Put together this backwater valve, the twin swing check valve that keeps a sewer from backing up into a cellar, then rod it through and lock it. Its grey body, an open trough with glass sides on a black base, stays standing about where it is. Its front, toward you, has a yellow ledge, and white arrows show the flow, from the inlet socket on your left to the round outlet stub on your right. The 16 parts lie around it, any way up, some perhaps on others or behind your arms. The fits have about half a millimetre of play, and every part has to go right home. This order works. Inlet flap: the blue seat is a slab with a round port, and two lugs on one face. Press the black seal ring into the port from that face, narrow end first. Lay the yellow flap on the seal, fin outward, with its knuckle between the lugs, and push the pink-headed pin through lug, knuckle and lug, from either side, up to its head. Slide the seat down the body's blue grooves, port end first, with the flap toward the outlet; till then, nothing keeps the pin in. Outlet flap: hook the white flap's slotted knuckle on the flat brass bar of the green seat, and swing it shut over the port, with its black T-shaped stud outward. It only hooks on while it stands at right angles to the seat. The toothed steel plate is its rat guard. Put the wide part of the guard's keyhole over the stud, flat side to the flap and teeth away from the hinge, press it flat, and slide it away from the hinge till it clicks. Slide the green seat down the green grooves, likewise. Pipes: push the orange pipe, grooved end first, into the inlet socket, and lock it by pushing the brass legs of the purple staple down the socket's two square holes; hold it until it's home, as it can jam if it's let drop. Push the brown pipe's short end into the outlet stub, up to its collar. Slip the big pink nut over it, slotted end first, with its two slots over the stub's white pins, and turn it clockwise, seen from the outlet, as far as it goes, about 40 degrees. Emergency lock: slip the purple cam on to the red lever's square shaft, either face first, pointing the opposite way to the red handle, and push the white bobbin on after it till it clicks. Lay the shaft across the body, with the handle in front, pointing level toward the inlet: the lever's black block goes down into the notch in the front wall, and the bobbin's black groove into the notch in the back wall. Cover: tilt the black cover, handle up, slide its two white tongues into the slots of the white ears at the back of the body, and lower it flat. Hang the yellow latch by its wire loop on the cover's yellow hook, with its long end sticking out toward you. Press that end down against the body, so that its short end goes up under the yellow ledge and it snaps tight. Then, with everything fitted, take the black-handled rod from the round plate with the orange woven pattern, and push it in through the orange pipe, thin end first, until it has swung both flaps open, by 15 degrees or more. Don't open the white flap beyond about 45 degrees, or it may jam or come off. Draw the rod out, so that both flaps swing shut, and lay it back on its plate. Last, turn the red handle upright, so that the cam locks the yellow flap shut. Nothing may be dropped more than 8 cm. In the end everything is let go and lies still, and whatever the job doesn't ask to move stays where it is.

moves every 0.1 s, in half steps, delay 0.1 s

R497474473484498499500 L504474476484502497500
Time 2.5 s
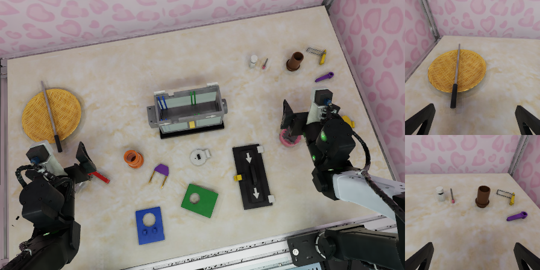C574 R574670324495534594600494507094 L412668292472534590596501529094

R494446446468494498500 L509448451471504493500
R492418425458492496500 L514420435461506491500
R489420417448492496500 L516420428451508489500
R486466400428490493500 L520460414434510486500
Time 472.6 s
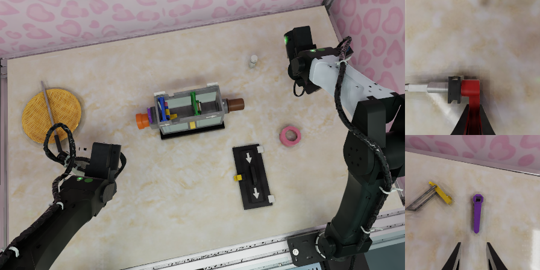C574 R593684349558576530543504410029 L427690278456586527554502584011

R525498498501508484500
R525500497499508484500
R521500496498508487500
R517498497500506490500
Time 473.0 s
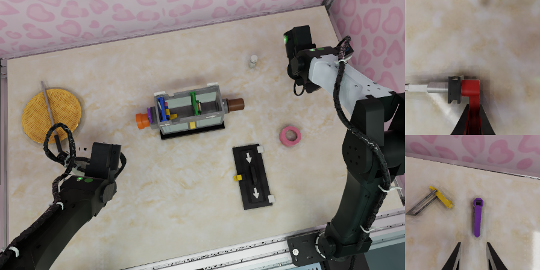C574 R595684350561574530541503409029 L427690277456586527554502584011

R513494498499504494500
R507494497
R502498498
hold
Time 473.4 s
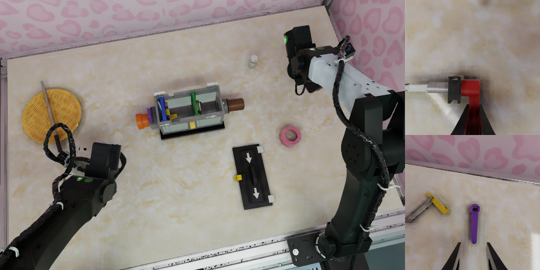C574 R597684350564572528539501408029 L427690277456586527554502584011

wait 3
R507512503
R515520509500502498500
R522530512
R526532515501502496500
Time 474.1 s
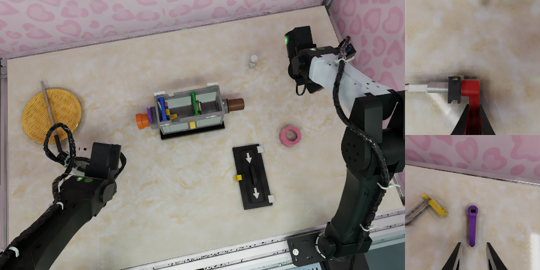C574 R598686349565572527538500407029 L427690277456586527554502584011

R517520515
R515512517
R513508519
R513508519503498496500
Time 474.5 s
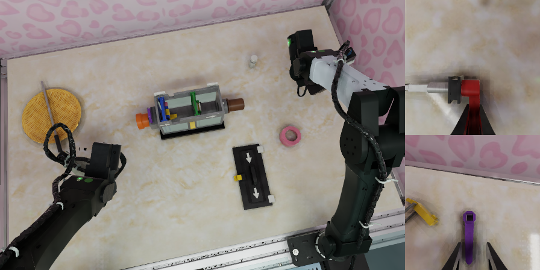C574 R602690350566571525536499407029 L427690277456586527554502584011

R513510517
R512512514
R508508512
R508506512
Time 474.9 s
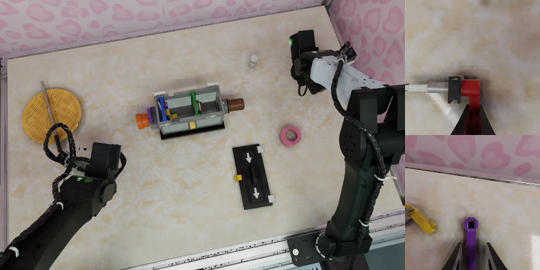C574 R604692351566571525535499406029 L427690277456586527554502584011

R510508512
R508506512
R504504509
R501504506
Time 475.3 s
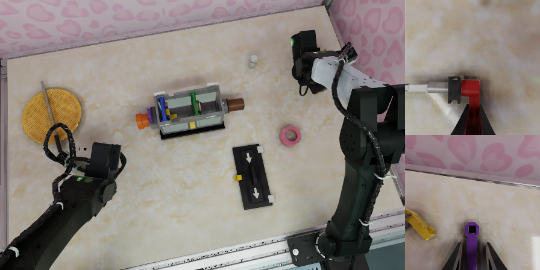C574 R605693352567570525535500406029 L427690277456586527554502584011

R499504506
R499504506
R499504506
R499504504
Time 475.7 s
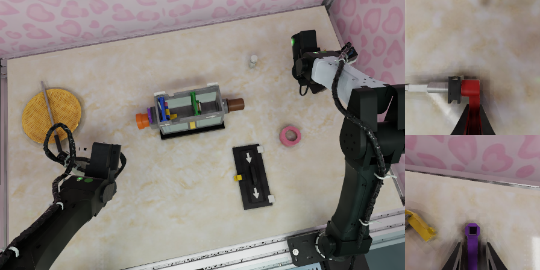C574 R605693353567570525536500407029 L427690277456586527554502584011

R499504504
R500504502
R500504500
R498504498
